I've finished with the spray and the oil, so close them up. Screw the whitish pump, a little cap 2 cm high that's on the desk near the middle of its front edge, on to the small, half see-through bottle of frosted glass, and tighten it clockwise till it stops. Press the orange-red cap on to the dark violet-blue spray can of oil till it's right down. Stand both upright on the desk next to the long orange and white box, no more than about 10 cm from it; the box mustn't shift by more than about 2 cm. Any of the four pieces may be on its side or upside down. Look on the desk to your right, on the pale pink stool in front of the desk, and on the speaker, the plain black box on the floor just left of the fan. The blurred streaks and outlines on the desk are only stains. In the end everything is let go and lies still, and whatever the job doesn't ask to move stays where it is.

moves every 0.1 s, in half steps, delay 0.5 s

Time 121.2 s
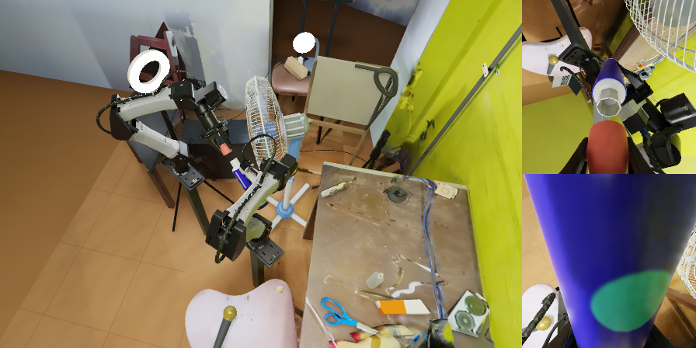C558 R494743386457586530571511570049 L475714410550560437586456526034

R492494504
R495496503
R496496502
hold
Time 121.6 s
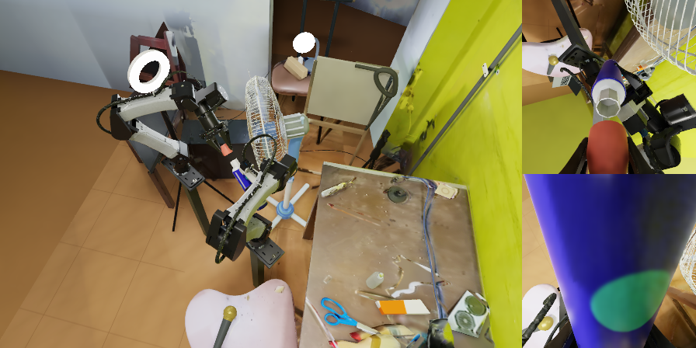C558 R494744386457586529571512569049 L475715410549560437586457526034

hold
hold
hold
L504506495498500499490
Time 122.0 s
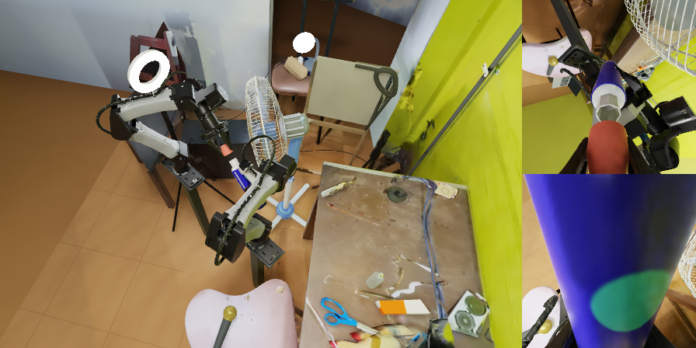C558 R493743386456584531571511570049 L475715410550560438586456526034

L507512491495500496490
L511512489
L513506490
L516500492
L515502494
